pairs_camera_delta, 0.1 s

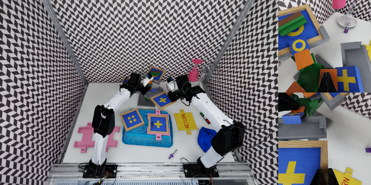R 211 19 863, -26 9 96, 88 -39 27, 13. L 76 -40 943, 69 -4 72, 57 65 -51, 0. Camera 905, -1 -63 -78

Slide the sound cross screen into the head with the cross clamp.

R: position x=-10 y=-8 z=-2 rotation rx=+1.3 ry=-3.0 rz=-0.8 grip=-13 | L: position x=+2 y=+8 z=+5 rotation rx=-1.5 ry=-0.4 rz=+0.4
